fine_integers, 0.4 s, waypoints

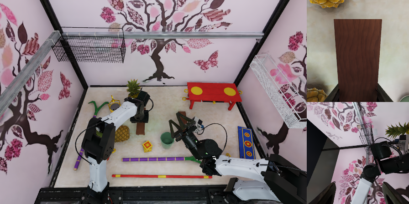R 265 -39 292, 79 54 29, 12 32 -94, 74. L 398 130 74, 27 -5 -96, -2 -100 5, 48. Camera -118 65 880, 63 -1 -77, -1 -100 0
26498,-3855,29166,-10899,7230,-6605,7403,39807,13043,7436,30613,-281,4231,4758

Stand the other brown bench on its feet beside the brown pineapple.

26061,-4627,27940,-13025,6507,-8475,7420,39164,13766,6744,30934,-63,3983,3702
